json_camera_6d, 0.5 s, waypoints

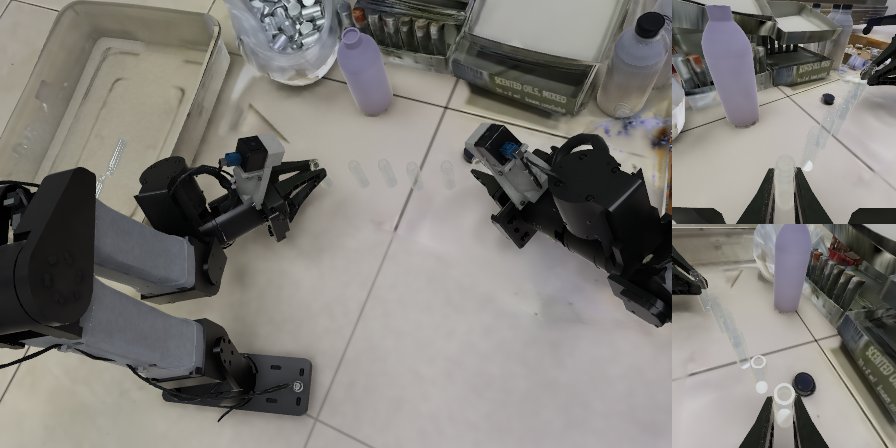R 176 -64 659, -49 -45 75, 65 -76 -3, 16. L -28 -69 729, 85 -48 21, 52 73 -44, 16. Camera 696, -26 -31 -91
{"right": {"position": [0.176, -0.064, 0.659], "rotation": [-0.582, -0.470, -0.663, 0.650, -0.759, -0.033], "gripper": 0.016}, "left": {"position": [-0.028, -0.069, 0.729], "rotation": [-0.061, -0.484, -0.873, 0.522, 0.730, -0.441], "gripper": 0.016}}

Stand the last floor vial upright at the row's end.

{"right": {"position": [0.183, -0.059, 0.675], "rotation": [-0.504, -0.538, -0.676, 0.699, -0.713, 0.047], "gripper": 0.001}, "left": {"position": [-0.020, -0.064, 0.739], "rotation": [-0.051, -0.454, -0.889, 0.490, 0.765, -0.419], "gripper": 0.001}}
